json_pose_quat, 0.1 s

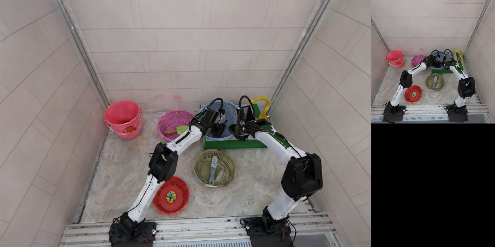R 428 -212 171, 53 7 -84, 60 67 44, 12. L 476 -153 139, 44 -62 -65, 71 68 -18, 32. Camera -126 82 909, 65 -3 -76, -4 -100 1
{"right": {"position": [0.428, -0.212, 0.171], "rotation": [0.238, 0.380, 0.882, 0.145], "gripper": 0.012}, "left": {"position": [0.476, -0.153, 0.139], "rotation": [0.347, 0.320, 0.849, -0.237], "gripper": 0.032}}

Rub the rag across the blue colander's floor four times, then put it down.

{"right": {"position": [0.420, -0.211, 0.195], "rotation": [0.276, 0.384, 0.864, 0.175], "gripper": 0.000}, "left": {"position": [0.497, -0.154, 0.145], "rotation": [0.410, 0.330, 0.824, -0.207], "gripper": 0.000}}
